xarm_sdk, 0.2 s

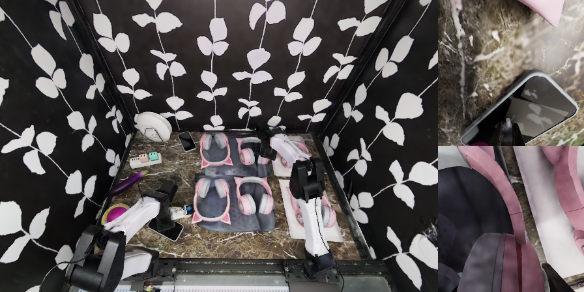R 511 -198 68, 28 -17 -94, -33 -94 7, 58. L 172 266 34, 3 3 -100, -95 -30 -3, 10. Camera -109 58 897, 64 -1 -77, 0 -100 2
right.set_servo_cartesian([510.7, -197.6, 67.9, 176.0, -18.8, -17.8])
right.set_gripper_position(535)
left.set_servo_cartesian([172.4, 265.9, 34.5, -178.1, 1.1, -72.6])
left.set_gripper_position(96)

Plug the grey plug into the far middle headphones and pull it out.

right.set_servo_cartesian([510.8, -197.9, 68.0, 175.9, -18.9, -17.8])
right.set_gripper_position(157)
left.set_servo_cartesian([164.4, 261.0, 34.4, -179.6, 0.0, -73.0])
left.set_gripper_position(0)
